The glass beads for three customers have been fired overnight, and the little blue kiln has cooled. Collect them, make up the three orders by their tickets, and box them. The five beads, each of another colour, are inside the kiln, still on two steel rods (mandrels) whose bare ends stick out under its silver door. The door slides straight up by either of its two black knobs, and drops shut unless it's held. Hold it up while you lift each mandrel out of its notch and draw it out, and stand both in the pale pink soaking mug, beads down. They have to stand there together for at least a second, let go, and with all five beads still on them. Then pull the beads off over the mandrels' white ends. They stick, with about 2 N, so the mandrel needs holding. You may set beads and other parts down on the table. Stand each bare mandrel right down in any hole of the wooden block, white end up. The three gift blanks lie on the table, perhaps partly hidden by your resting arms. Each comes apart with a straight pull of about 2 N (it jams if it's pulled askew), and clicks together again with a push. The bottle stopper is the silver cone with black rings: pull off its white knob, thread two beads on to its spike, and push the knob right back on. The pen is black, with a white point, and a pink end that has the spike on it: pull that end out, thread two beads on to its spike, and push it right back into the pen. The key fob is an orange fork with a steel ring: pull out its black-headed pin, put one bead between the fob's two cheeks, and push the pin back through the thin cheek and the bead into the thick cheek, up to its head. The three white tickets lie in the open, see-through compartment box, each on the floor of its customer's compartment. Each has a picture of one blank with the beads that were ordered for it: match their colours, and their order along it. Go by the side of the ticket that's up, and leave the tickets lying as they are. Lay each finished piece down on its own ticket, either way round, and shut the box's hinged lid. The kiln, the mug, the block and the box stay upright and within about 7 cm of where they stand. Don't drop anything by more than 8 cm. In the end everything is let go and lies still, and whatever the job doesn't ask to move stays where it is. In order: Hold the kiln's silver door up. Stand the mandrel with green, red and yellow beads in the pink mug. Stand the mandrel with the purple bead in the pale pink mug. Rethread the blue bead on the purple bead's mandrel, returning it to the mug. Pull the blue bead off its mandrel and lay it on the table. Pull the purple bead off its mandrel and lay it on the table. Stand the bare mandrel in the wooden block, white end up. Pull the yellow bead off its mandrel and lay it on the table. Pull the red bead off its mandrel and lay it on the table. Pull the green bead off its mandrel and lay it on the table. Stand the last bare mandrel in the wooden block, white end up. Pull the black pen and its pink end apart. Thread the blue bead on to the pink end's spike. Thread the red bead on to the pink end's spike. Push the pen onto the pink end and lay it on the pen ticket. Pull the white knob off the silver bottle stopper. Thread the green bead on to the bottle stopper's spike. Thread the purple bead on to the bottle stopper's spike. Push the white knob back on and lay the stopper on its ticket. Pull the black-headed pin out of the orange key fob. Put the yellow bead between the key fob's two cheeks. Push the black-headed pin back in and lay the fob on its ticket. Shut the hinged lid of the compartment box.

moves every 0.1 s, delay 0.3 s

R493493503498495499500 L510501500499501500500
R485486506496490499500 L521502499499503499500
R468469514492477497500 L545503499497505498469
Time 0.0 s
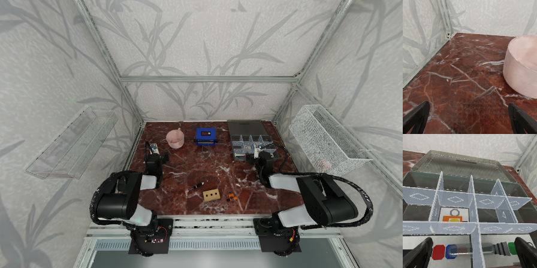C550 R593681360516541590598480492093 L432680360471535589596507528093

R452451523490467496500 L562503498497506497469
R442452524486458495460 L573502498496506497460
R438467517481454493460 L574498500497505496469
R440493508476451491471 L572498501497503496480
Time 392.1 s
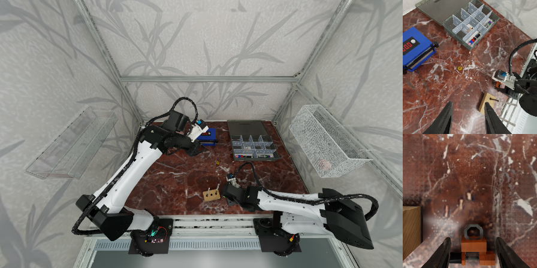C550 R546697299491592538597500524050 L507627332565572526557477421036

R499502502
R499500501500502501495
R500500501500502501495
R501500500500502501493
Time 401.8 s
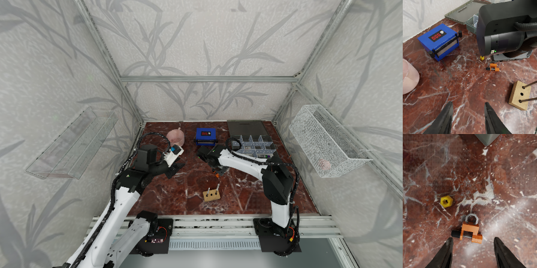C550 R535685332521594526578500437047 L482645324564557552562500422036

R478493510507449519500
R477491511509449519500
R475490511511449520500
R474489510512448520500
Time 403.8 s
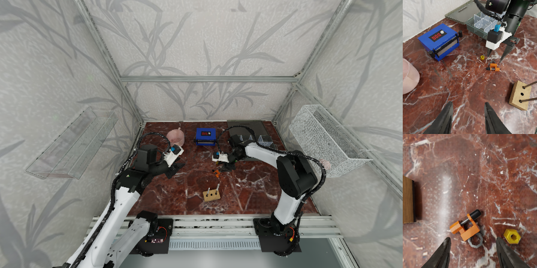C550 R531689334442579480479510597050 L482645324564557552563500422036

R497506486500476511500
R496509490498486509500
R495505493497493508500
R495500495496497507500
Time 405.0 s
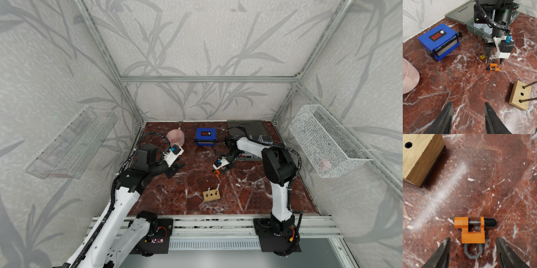C550 R531694331447576463443500582050 L482646324564557552563500422036

hold
hold
hold
hold
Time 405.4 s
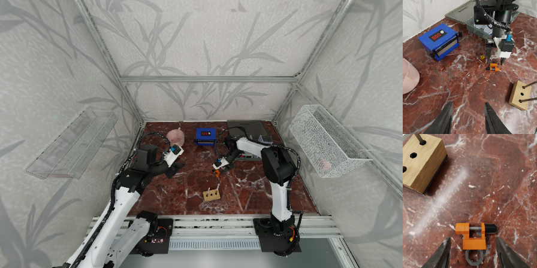C550 R530693330444573461444501583050 L482646324564557552563500422036

R500500502
hold
hold
hold
hold
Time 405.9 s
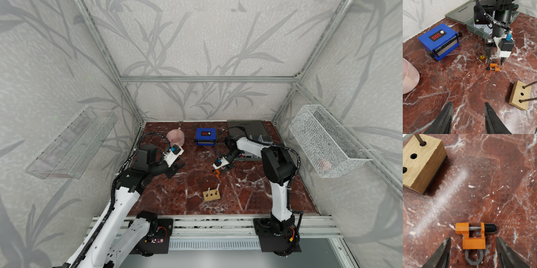C550 R530693330444573461444501583050 L482646324564557552563500422036

R502503502
R503505504501501500500
R503507504
R503508504502502500500
R501510502
R501512500
R501513499
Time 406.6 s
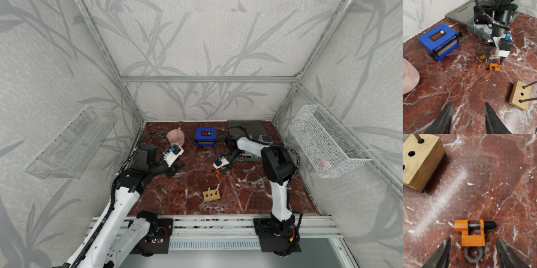C550 R531694332443573462445500583050 L482646324564557552563500422036

R501514499
R501512499
R501510498
R501507498500501499494
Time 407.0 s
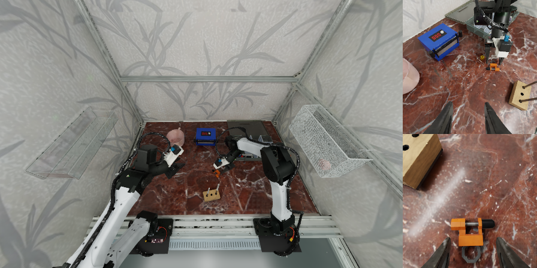C550 R531696332443573463445499583050 L482646324564557552563500422036

R502506498500501499494
R502506498499501499492
R502506497
R501506498499500499494
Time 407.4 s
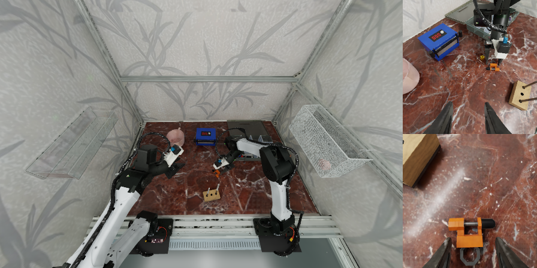C550 R531697332443573463445499584045 L482646324564557552563500422036

R501504499
R501503500500500500460 L504502502496497499500
R500501501501500500462 L509503503492494499500
R500501501501500500472 L519506506481486497500
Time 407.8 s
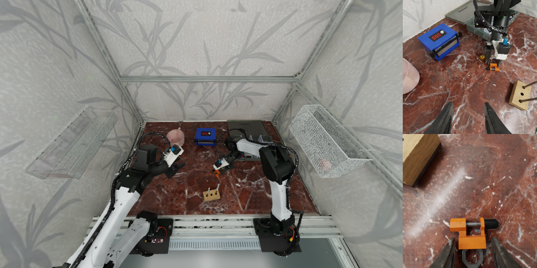C550 R531698331443573463445500584038 L482646324564557552563500422036

R500501500501500500472 L527509509472479496500
R501500500501500500472 L530513512465472496500
R500500500 L529516513462467496500
R500486500 L527518513460464496495
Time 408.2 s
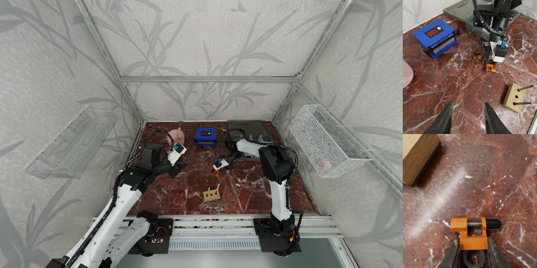C550 R531699332443573463445500584029 L490646325561564546569485429036

R501472500 L527518511459463496495
R501465500 L527519509458463497500
R500457501 L528519506458464497500
R502457504511501504490 L529520504457465497500
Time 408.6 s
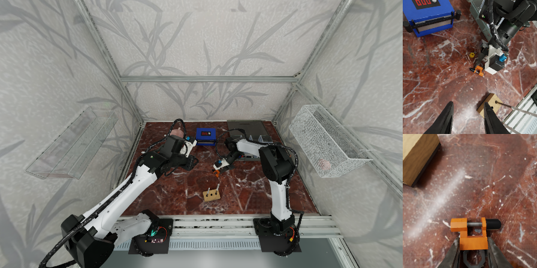C550 R532698331443573462446501584029 L502650330552578535584461462032

R506462504519502508490 L529521501456466497500
R512469504530504513490 L530521499455467497500
R513474511539505517490 L532520496454469497500
R512476520546505520490 L533520493453469496500
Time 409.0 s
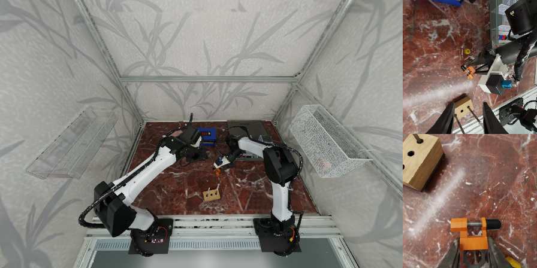C550 R532690331441574467446495584029 L512653334547586522587451502032

R508474528551505522490 L534519491453470496500
R505471532554504523490 L534519490452470496500
R504466532556503524490 L535518490451470497500
R504461532558502524490 L536517490451471497500
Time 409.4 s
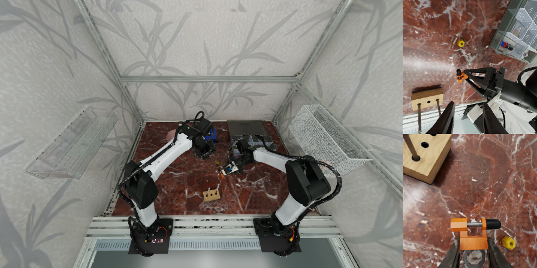C550 R541688328429571500456457579029 L525657338550587500575457551032

R504455532559502525490 L535517489451471497500
R505450531560502524490 L527514487458477498500
R505446529561502524490 L520511486464482499500
R504447526554501521490 L511507486475489500500
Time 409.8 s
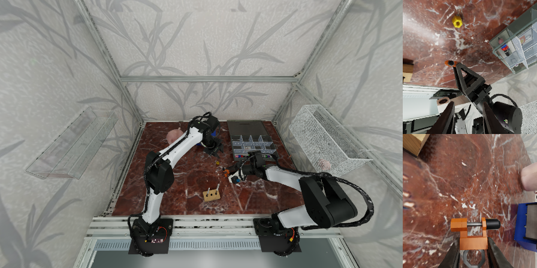C550 R546688330420552531471422556029 L537661341557580483554479582032

R504449520549501518490 L505506486482494500500
R502450515540500514490 L502507486486497501500
R499451512533499511490 L501508488489499501500
R497455511526498508490 L500509489490499502500
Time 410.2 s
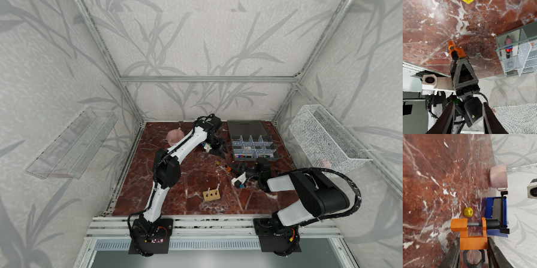C550 R548686334416530545483407532029 L541661340561575477543492590032

R498465508518498505490 L499510489491500502500
R498474506513499504490 L499510490492500502500
R499479506510499503490 L499510492494501502500
R499481506509500503490 L498508494496500502500
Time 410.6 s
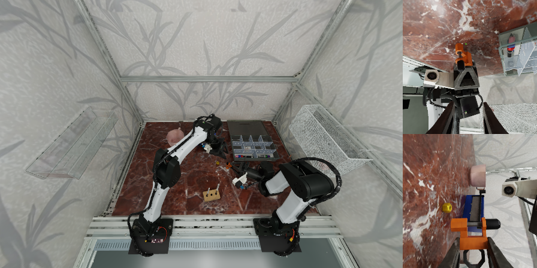C550 R548679336414515549490401513029 L541661339562574475542496591032

R499485505507500502490 L498506496
R499488505506500501490 L498503498
R499492504504500501490
R500495503
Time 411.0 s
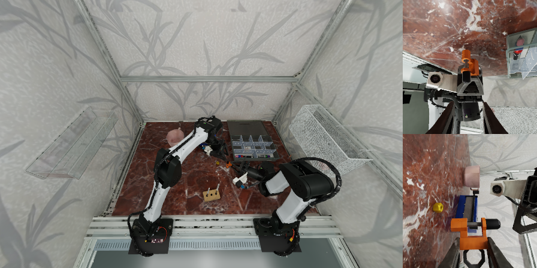C550 R548676336414511550492401508029 L541664337561574471542501591032

R500497501
hold
hold
hold
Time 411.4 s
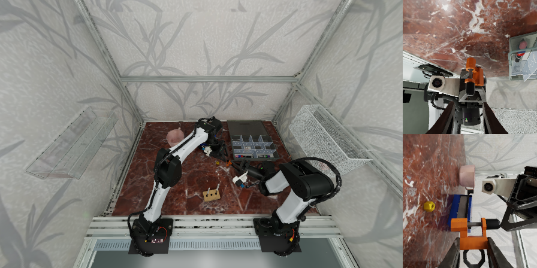C550 R548674337414508550493400504029 L541664337561574470542502591032

hold
hold
L500498501
L500498501
L500498501
L500498501
L500498501
L500498501
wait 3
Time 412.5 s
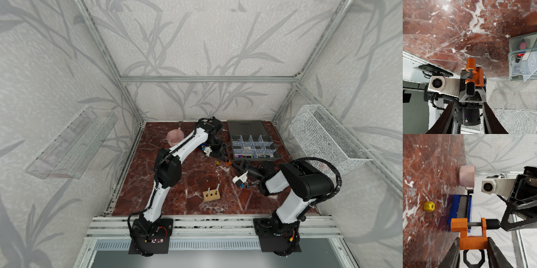C550 R548674337414508550493400504029 L541664337561574470542502591032

L503503500
L505507499501500499500
L507510498
L506508498
L506504499
L506504500502500498500
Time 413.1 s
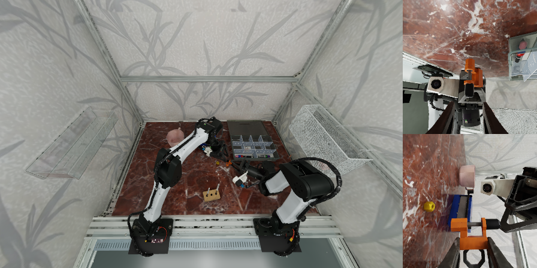C550 R548674337414508550493400504029 L542666337561574470542502591032

L505506500
L505506499
L506504499
L504502499
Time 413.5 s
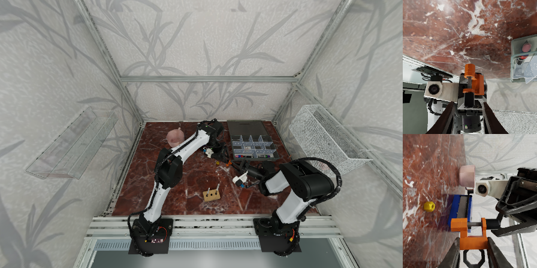C550 R548674337414508550493400504029 L543669336561573470542502591032

L502501499
L501499500
hold
L500498500
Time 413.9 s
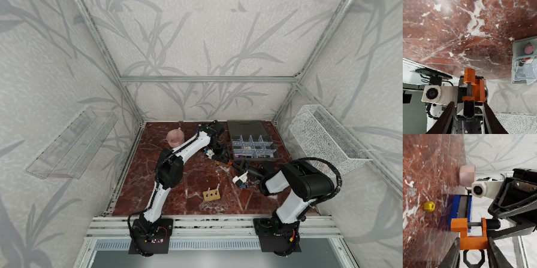C550 R548674337414508550493400504029 L545670336561573470543501590032

hold
L500498500
L500497500
L500497500
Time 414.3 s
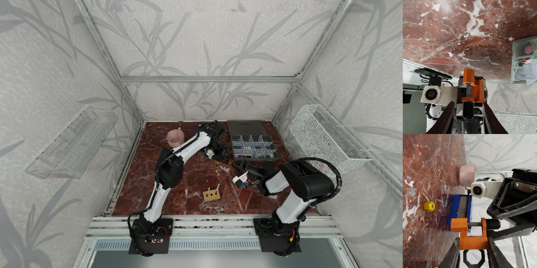C550 R548674337414508550493400504029 L545670336562573470542501591032

L500497500
L500498500
hold
hold
hold
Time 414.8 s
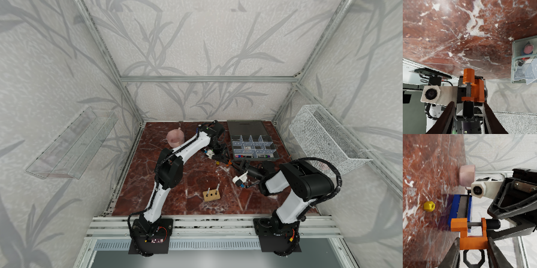C550 R548674337414508550493400504029 L545669336562573471542500591032

hold
L500500500501500500468
L500500500501500500468
L500500500501500500488
L500500500500500500489
